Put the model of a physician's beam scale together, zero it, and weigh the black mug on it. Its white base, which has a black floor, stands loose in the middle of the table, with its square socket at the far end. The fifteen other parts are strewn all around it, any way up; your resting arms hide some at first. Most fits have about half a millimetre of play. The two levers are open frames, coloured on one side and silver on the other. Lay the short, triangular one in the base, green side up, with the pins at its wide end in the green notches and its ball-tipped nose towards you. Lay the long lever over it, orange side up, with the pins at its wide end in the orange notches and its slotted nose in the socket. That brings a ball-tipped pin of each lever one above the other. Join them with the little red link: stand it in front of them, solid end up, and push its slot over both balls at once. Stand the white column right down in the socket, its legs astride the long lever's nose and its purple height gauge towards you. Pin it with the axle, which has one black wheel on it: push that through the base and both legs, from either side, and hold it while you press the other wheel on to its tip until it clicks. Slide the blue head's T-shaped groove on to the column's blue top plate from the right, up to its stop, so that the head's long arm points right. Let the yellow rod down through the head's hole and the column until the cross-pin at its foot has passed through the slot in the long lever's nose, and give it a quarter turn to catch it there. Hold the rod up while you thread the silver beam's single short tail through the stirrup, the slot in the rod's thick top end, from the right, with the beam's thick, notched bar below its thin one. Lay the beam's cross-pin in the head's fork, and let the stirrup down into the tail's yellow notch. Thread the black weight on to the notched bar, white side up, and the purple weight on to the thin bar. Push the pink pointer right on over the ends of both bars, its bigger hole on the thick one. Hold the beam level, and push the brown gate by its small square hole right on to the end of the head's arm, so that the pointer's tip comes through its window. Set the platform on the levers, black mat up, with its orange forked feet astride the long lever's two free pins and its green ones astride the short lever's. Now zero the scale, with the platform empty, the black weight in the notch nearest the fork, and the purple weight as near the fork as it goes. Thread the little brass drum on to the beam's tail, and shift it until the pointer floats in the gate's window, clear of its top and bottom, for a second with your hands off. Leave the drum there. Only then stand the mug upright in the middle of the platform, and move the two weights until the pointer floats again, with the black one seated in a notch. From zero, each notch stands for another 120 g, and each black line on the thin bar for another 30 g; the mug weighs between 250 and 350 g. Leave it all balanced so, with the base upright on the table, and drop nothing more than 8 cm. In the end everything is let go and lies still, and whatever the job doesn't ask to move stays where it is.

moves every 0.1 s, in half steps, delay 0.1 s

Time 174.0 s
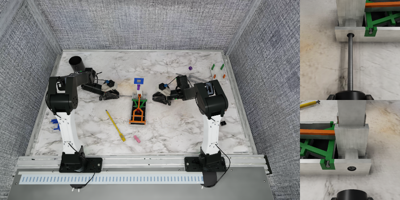C561 R511724383407535497498504600029 L459725390585553496497497400030

L508502502
L511502502
L511502502
L511502502
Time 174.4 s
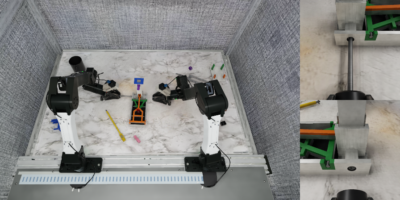C561 R511724383407535497498504600029 L461725390585553496497497400030

L512502504
L514502503
L513502501
L508502502
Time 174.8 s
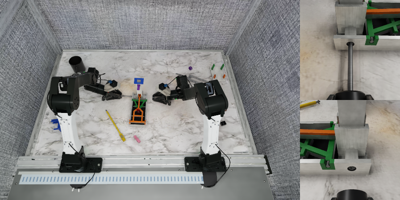C561 R511724383407535497498504600029 L463725390585553496497496400030

L504502502
L502502503
hold
hold
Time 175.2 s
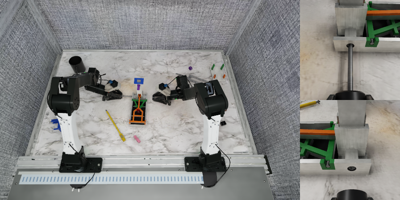C561 R511724383407535497498504600029 L463725390585553496498496400030

hold
L508502502
L514502503
L514502503
L511502502
L509502503500498500500
